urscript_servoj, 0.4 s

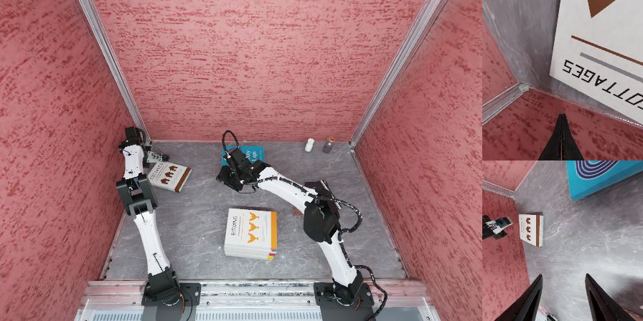R joints 46 129 117 -39 -5 63, 397 134 136, 36 51 -78, -13 -80 -58, 58. L joints 22 149 140 -54 -1 110, 566 529 62, 42 18 -89, -90 2 -43, 0. Camera -139 71 925, 63 -1 -77, 0 -100 1
servoj([0.8097, 2.2512, 2.0462, -0.6858, -0.0916, 1.0976]) # right
rq_move(93) # right
servoj([0.3787, 2.5924, 2.4373, -0.9372, -0.0097, 1.9260]) # left
rq_move(255) # left

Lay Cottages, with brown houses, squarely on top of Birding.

servoj([0.8187, 2.3110, 1.9761, -0.5751, -0.0530, 1.1157]) # right
rq_move(96) # right
servoj([0.3877, 2.6072, 2.3310, -0.8566, -0.0036, 1.9400]) # left
